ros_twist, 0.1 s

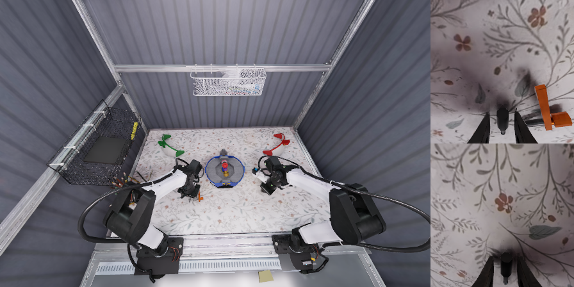R 251 -219 14, 12 12 -99, 66 -75 -2, 26. L 227 187 16, 1 0 -100, -28 -96 -1, 24. Camera -59 56 792, 64 -1 -77, -2 -100 -1

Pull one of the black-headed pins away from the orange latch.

right_twist: {linear: {x: 0.000, y: 0.000, z: 0.000}, angular: {x: 0.00, y: 0.00, z: 0.00}}
right_gripper: {position: 0.025}
left_twist: {linear: {x: 0.000, y: 0.000, z: 0.000}, angular: {x: 0.00, y: 0.00, z: 0.00}}
left_gripper: {position: 0.024}
